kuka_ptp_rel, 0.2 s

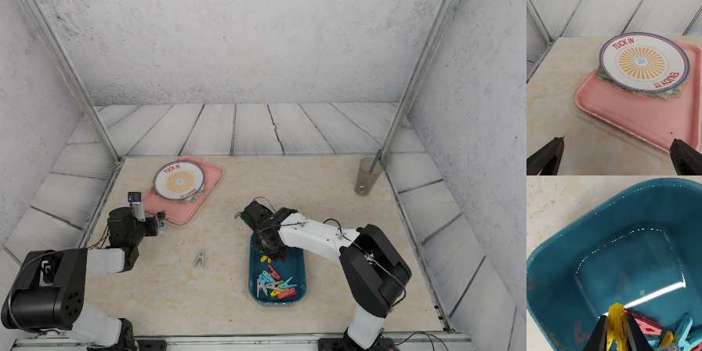R joints 45 98 66 -47 10 72, 264 -82 69, 27 1 -96, -47 -87 -14, 19. L joints 3 88 26 34 0 1, 390 326 89, 89 5 -45, 4 -100 -2, 93. Camera -153 -57 875, 67 0 -74, -1 -100 0

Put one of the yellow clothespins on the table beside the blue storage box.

R: PTP_REL {A1 0.16, A2 -0.52, A3 2.91, A4 -3.43, A5 0.03, A6 0.20}
R: GRIP(0.0)
L: GRIP(94.1)
